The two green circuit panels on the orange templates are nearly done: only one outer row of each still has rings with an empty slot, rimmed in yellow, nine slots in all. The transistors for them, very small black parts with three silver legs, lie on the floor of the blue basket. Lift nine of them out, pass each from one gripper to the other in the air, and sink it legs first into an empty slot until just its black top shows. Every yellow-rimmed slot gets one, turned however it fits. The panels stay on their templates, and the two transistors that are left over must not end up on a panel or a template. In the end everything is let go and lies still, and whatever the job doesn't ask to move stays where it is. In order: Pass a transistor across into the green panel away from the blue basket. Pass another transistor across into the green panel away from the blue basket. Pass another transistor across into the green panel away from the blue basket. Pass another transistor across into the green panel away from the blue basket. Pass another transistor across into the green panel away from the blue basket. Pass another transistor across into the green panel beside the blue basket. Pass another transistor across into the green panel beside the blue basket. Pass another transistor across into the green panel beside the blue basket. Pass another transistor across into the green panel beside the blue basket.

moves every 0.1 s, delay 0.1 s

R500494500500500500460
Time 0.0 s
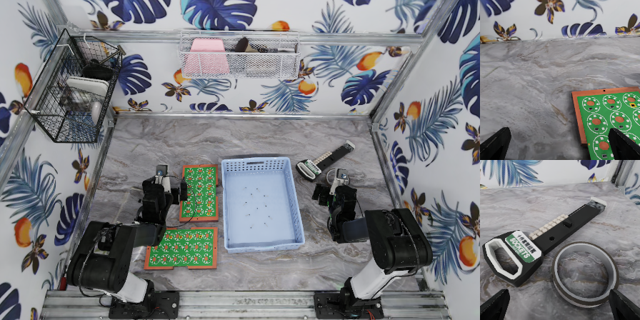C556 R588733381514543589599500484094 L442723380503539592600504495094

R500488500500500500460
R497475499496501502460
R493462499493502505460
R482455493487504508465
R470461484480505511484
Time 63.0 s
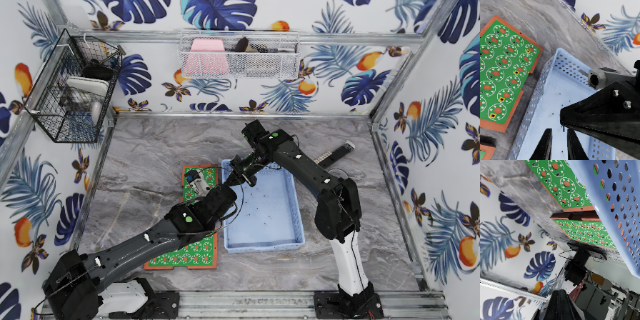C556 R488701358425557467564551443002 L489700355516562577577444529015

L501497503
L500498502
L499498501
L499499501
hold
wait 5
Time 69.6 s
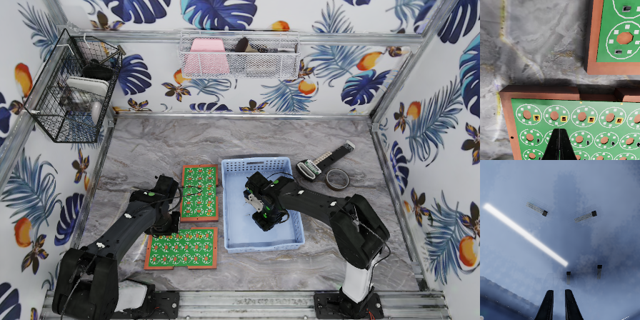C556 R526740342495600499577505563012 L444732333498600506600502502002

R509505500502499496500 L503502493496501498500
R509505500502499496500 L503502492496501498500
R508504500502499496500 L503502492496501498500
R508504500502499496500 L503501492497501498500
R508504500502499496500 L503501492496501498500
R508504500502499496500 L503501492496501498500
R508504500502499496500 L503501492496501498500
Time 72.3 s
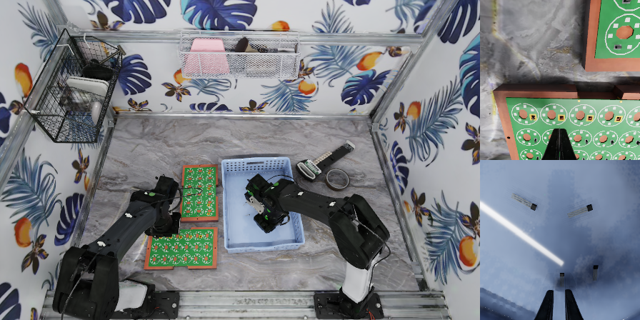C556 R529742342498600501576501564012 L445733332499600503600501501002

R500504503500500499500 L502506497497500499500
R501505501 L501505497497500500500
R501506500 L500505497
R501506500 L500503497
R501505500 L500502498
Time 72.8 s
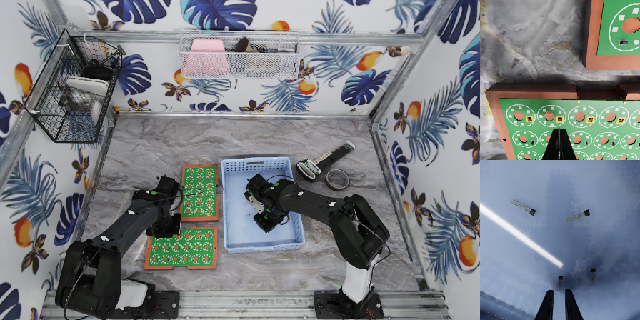C556 R528742343498600502576500565012 L446735331499600500600501501002

R501506500 L500501498
R501506500 L500501498
R501506500 L500501498
R501506500 L500501498
R501505500
R501504500
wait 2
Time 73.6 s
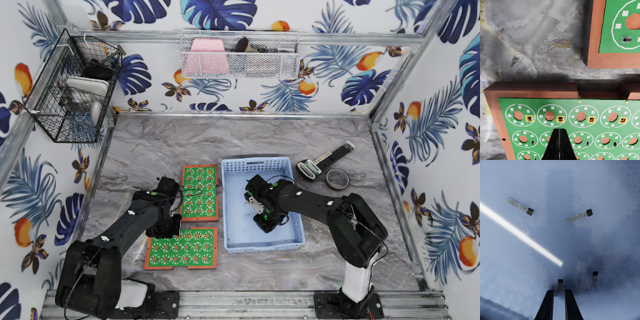C556 R529744342499600501576500565012 L445735331499600499600501501002

hold
hold
L501500501
L501500502
L501500502
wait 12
R500501500500500499500 L501501500499500499500
R501502500 L501504499497500499500
R501503500 L501504499497500500500
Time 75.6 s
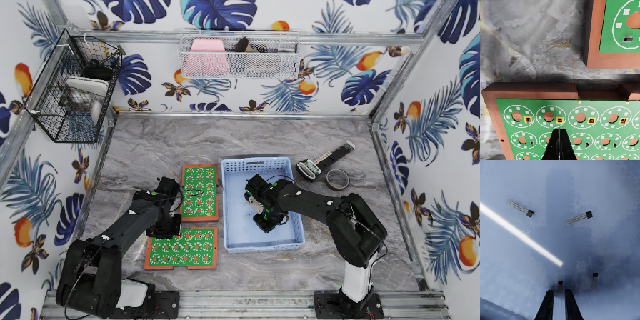C556 R528744343499600501576500565012 L446736331500600498600500501002

R502503500499501499500 L501503499
R502503499 L500504499
R502503499 L500504498
R501501499 L500504498
L500504498
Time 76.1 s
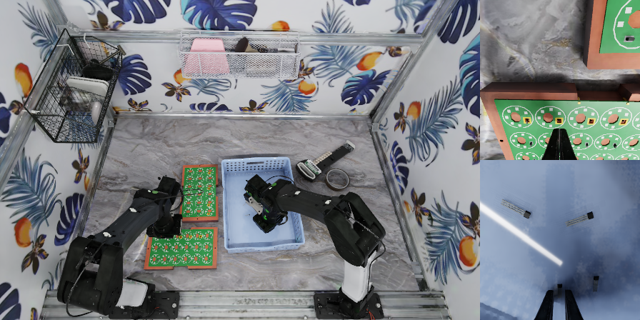C556 R529745343500600501576500564012 L446736331500600497600500501002

L500504499
L500504499
L500504498
L500504498
L500504498
L500504498
L500504499
L500504498
L500504498
L500504498
L500504498
L500504499
L500504499
L500504499
L500504498
L500504498
L500504498
L500504499
L500504498
L500504498
L500504498
L502490503506500498500
L503477508513500496500
L502478508513500496500
L500484505509500498500
L499498500501500500500
L498506497497500501500
L498505497497500501500
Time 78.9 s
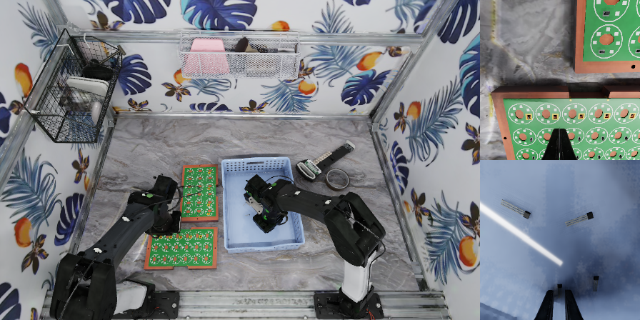C556 R529745343500600501576500564012 L447731333503600507600497501002

L498505497497500501500
L498505497
L498503497
L498502497
L498501497
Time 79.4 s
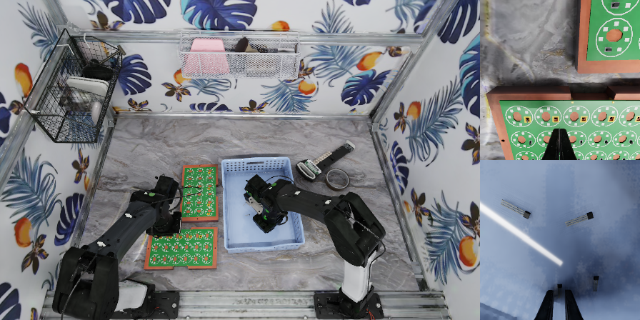C556 R529745343500600501576500564012 L447733333502600505600498501002

L498501497
L498501497
L498500497
L498500498
hold
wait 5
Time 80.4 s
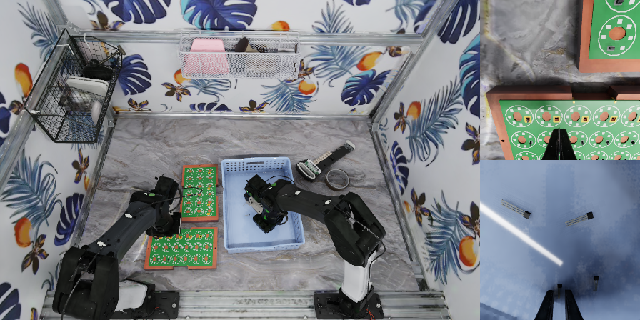C556 R529745343500600501576500564012 L446733333502600504600498501002

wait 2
L500501498499500501500
L499503498498500501500
L499504498497500501500
L500506497496500501500
L500507497496500502500
L500507497496500502500
L500505497497500501500
L500504498497500501500
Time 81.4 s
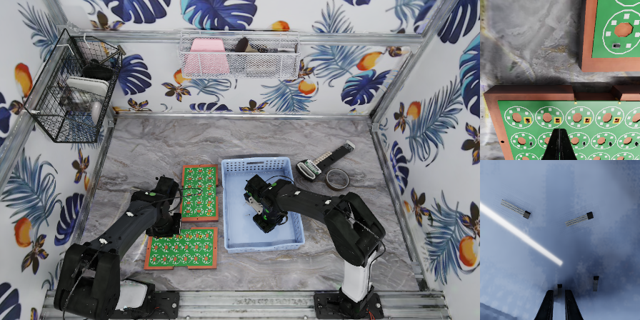C556 R529745343500600501576500564012 L446734332501600502600499501002

L500503498
L500503498
L500502498
L500502499
L500502499
L500502499
L500502499
L500502499
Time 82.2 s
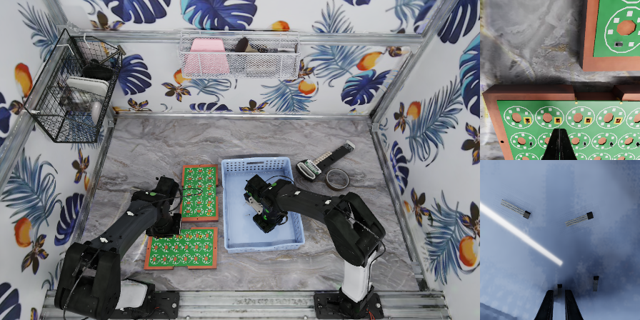C556 R529745343500600501576500564012 L446735332501600501600499501002

hold
hold
hold
hold
hold
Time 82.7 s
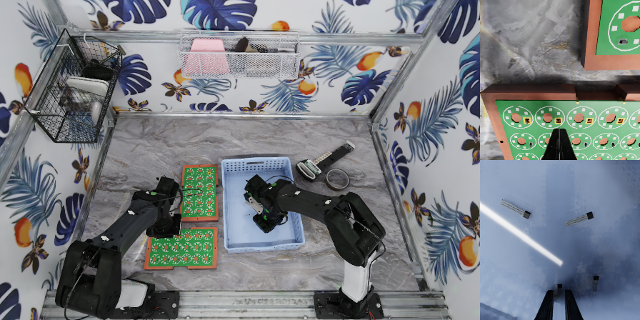C556 R529745343500600501576500564012 L446735331501600499600499501002

hold
L501499502
L500501500499500501500
L499504499498500501500
L499504499
L499503499498500501500
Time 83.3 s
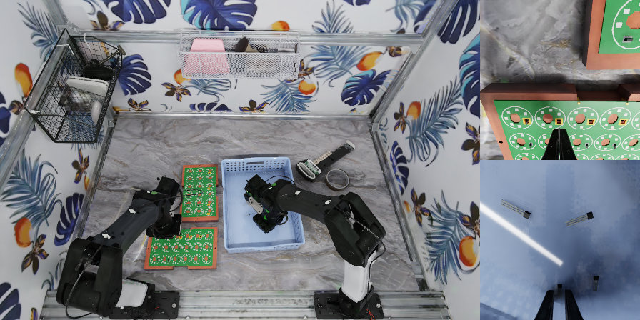C556 R529745343500600501576500564012 L446736331500600498600500501002

L499503499
L499502499
L499501499
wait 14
R500501499500500500495 L500503500
R500500499500500500495 L500505500501500500500
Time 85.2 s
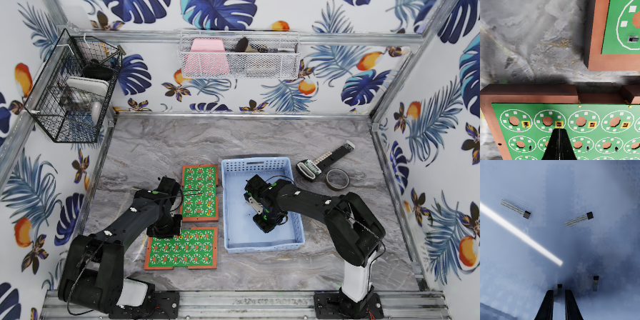C556 R529745343500600501576499564009 L446737331500600497600500501002

R500500499500500500495 L500506500
R500500499499500500495 L501507500
L501506500
L501505500
L500504500
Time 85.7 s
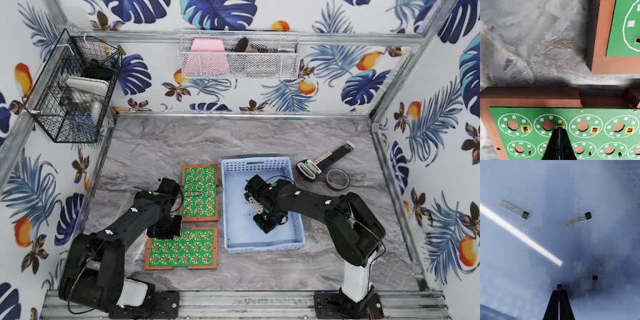C556 R529745343500600501577499564002 L445738331499600497600501501002

L500503500
R499500500500500500506 L501503500
L501503500
L501502500
L500502500
L501502500
L501502500
L501502500
L501502500
L501502500
L501502500
L500502500
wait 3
